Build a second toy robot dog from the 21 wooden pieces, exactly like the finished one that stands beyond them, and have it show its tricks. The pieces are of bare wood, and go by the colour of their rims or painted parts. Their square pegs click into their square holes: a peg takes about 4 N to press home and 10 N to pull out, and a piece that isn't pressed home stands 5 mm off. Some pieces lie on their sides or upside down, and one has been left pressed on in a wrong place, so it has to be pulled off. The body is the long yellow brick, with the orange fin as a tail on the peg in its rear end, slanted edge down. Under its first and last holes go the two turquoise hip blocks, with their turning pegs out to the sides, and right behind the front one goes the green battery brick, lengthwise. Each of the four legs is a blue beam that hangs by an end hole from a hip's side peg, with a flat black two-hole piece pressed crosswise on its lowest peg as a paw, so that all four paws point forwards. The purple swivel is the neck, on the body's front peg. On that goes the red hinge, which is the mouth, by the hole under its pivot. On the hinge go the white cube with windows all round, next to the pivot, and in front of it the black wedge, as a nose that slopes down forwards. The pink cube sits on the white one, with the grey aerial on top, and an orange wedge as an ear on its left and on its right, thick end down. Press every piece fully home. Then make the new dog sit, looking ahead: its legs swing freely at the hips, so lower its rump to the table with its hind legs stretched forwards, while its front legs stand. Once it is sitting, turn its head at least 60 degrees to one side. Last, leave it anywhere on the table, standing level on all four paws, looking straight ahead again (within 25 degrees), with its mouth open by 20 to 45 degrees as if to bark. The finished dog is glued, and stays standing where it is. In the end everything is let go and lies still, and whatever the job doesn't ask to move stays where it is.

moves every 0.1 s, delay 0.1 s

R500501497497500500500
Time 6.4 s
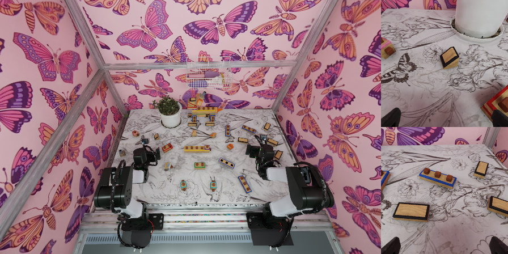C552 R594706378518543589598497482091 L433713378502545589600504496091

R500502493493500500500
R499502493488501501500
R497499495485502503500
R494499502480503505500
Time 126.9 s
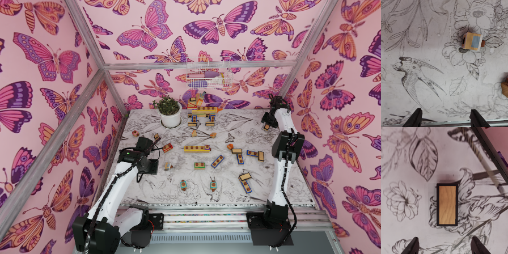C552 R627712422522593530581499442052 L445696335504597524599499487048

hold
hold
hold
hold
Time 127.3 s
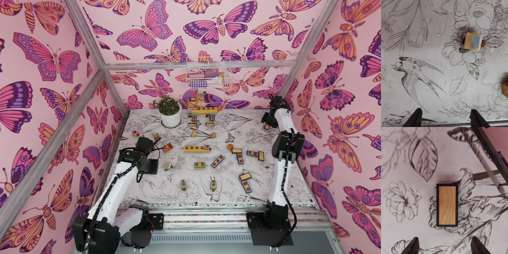C552 R627712422522593530581499442052 L445696335504597524599499487048

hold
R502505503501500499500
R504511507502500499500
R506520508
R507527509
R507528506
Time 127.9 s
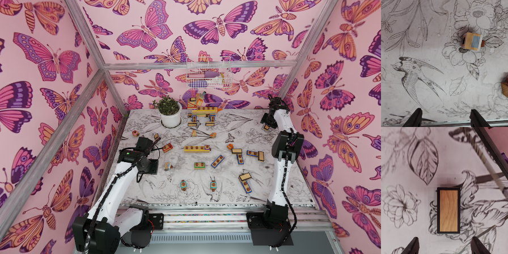C552 R628716424522592531581500442052 L445696335504597524599499487048

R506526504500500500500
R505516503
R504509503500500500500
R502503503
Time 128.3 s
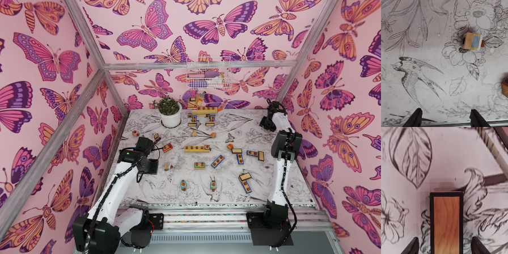C552 R629724424522593529581499441052 L445696335504597524599499487048

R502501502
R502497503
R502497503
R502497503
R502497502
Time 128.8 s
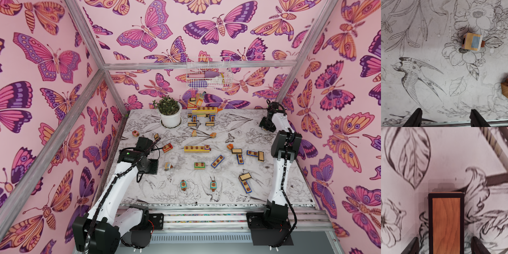C552 R629725424522593529581499441052 L445696335504597525599499487048

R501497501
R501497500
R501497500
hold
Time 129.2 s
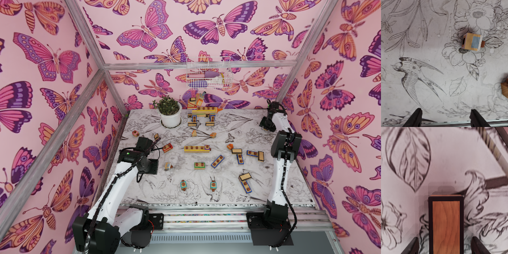C552 R629725425522593529581499441052 L445696335504597525599499487048

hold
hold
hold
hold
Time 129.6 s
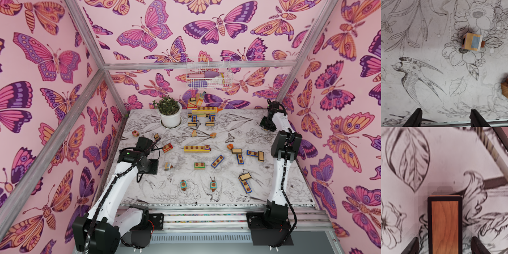C552 R630725424522593529581499441052 L445696335504597525599499487048

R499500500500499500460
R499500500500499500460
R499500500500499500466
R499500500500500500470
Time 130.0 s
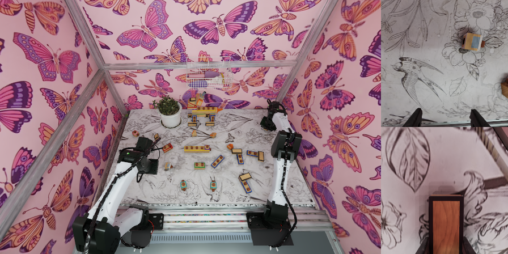C552 R629725424522593529581499441031 L445696335504597525599499487048

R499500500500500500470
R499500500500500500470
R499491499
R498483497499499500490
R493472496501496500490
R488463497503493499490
